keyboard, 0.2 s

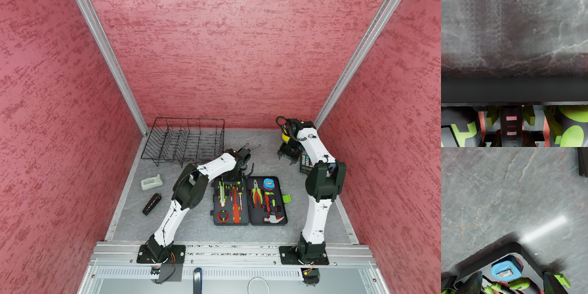R 347 771 523, 0 100 0, 81 0 -58, 55. L 64 869 442, 1 100 2, 100 -1 -1, 16. Camera 898, 1 78 62, 100 -1 0

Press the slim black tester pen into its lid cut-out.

L> f4 x16
